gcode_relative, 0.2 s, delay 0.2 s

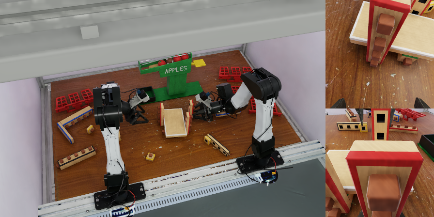R 302 -96 55, 17 94 -29, 98 -18 0, 31. L 326 131 77, -12 -79 -60, -98 1 18, 71. Camera -598 311 1164, 65 -19 -74, -27 -96 1

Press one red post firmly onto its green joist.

T1 G91 G1 X0.1 Y0.0 Z0.4 A0.0 B0.0 C0.0 S0.0
T2 G91 G1 X2.8 Y-2.7 Z-6.5 A-4.7 B-1.7 C-0.9 S71.2
